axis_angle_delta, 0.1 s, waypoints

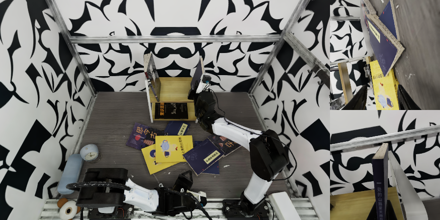R 507 -106 316, 100 -4 4, -4 -99 -14, 9. L 122 -45 81, 76 -49 -42, -34 24 -91, 42. Camera -120 67 891, 62 -1 -78, -1 -100 0

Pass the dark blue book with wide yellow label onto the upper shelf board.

right position: -1.0 0.4 0.1; rotation: -0.53 0.32 -0.79 0.8; gripper: 2.3
left position: 0.0 0.0 0.0; rotation: -0.94 0.33 -0.03 0.5; gripper: 4.3
